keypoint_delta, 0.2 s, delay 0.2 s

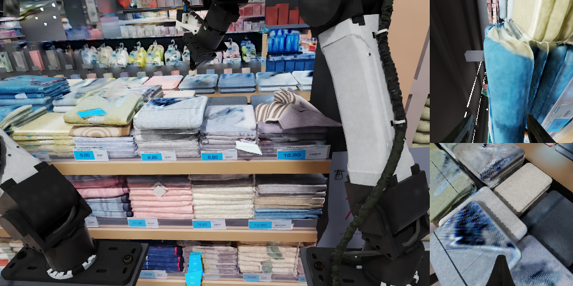R -63 123 703, -47 73 50, 73 0 69, 0. L -652 233 600, -13 5 99, 0 100 -5, 61. Camera 347, -2 45 89, 100 5 0

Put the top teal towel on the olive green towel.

R500500500 L500502509501480499499524498
